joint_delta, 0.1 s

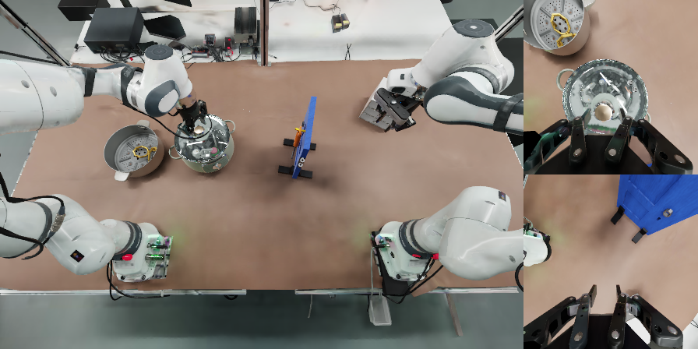R joints 55 -33 -37 -146 -22 118 -86, 383 -418 281, 0 0 -100, 86 51 0, 40. L joints -39 -3 8 -137 0 135 -92, 425 281 198, 1 0 -100, 87 -50 0, 60. Camera -51 22 935, 35 1 -94, 0 -100 -1

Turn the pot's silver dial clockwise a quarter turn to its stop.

R500500500500500500500501 L500484499501503478496501
